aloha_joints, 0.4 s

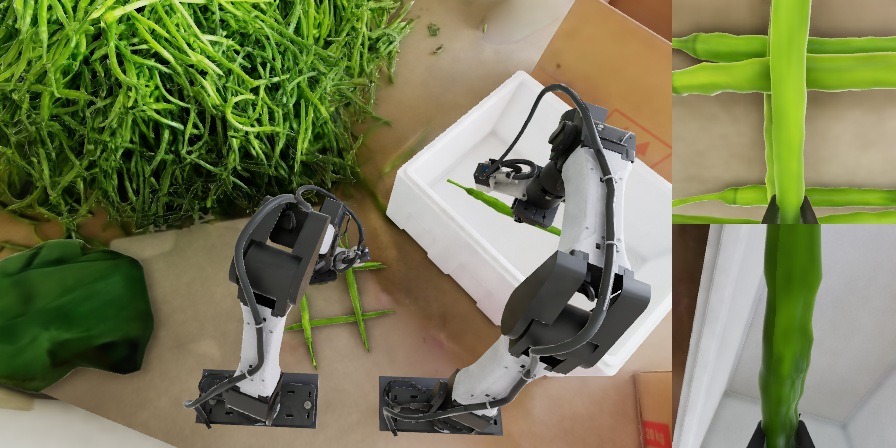R joints -21 112 99 -77 1 -86, 347 -308 313, 1 -1 -100, 90 -43 1, 14. L joints -18 127 54 -19 0 60, 290 79 59, -2 2 -100, -98 -21 2, 10. Camera 46 23 1030, 35 2 -94, 3 -100 -1
[-0.307, 2.224, 0.948, -0.327, 0.000, 1.047, 0.10, -0.373, 1.959, 1.727, -1.336, 0.013, -1.494, 0.16]

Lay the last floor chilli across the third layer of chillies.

[-0.300, 2.228, 0.966, -0.329, 0.009, 1.038, 0.32, -0.208, 1.777, 1.523, -1.337, 0.010, -1.450, 0.10]
